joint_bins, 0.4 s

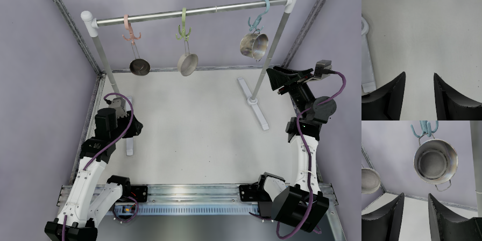R joints -21 56 48 38 -43 39, 331 -284 436, 84 42 35, 52 -80 -28, 32. L joints -10 43 47 -38 6 -19, 242 232 219, 78 -26 -57, -7 -94 34, 38. Camera -164 15 973, 49 4 -87, 0 -100 -4

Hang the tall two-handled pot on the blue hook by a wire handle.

128 129 128 130 128 129 92 128 128 128 128 128 128 106
